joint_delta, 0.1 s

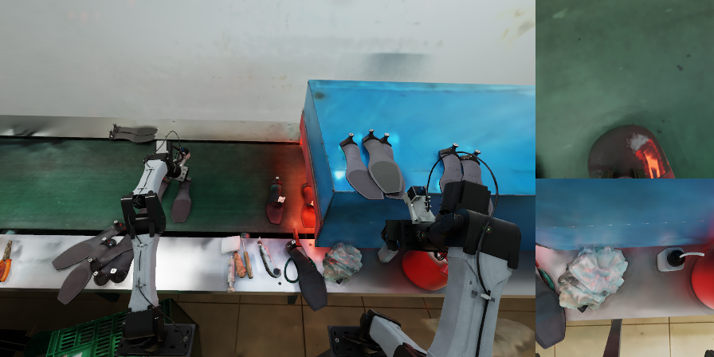R joints -23 62 90 -92 -10 -18, 187 -356 314, 47 -1 -88, -3 -100 0, 92. L joints 9 156 146 -51 9 22, 625 376 38, 49 -9 -87, -26 -96 -5, 13. Camera -109 2 856, 67 -1 -75, 0 -100 2

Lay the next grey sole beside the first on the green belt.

L500529516499531517487
